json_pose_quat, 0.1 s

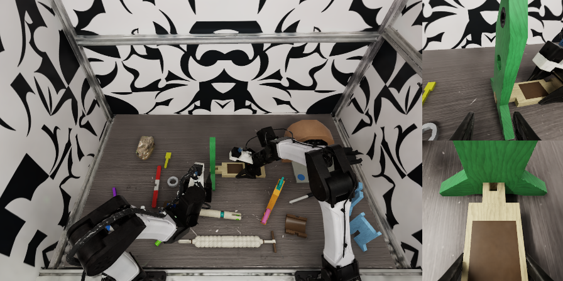R 412 -51 28, 2 70 -71, 100 -2 1, 60. L 326 93 121, 94 -20 -26, -20 -98 3, 43. Camera -126 59 882, 63 0 -78, 0 -100 0
{"right": {"position": [0.412, -0.051, 0.028], "rotation": [0.262, -0.659, -0.649, -0.275], "gripper": 0.060}, "left": {"position": [0.326, 0.093, 0.121], "rotation": [0.070, 0.791, -0.071, 0.603], "gripper": 0.043}}

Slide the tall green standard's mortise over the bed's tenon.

{"right": {"position": [0.411, -0.051, 0.028], "gripper": 0.046}, "left": {"position": [0.321, 0.099, 0.121], "rotation": [0.137, 0.777, -0.193, 0.583], "gripper": 0.044}}
